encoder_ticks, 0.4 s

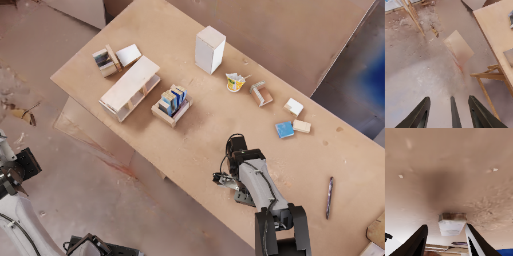R joints 20 106 65 -61 18 -59, 266 -182 24, -9 -35 -93, 99 -16 -4, 56. L joints 54 66 63 -53 9 11, 191 460 204, 43 36 -83, 65 -76 0, 57. Camera 56 -29 1060, 35 7 -93, 20 -98 0
2280,3256,2786,1356,2256,1381,56,2661,2804,2767,1448,2147,2178,57

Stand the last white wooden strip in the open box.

2281,3271,2785,1387,2255,1388,57,2661,2804,2767,1448,2147,2178,57
